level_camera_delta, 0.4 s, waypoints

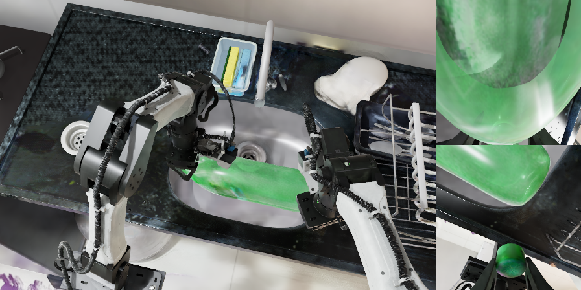R 203 900 254, 1 100 2, 95 -1 30, 31. L -67 1004 396, 3 95 -31, -22 -30 -93, 45. Camera 1029, 0 91 41, 100 0 0

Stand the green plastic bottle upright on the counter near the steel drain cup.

R499499496496500500469 L503495491495497499455
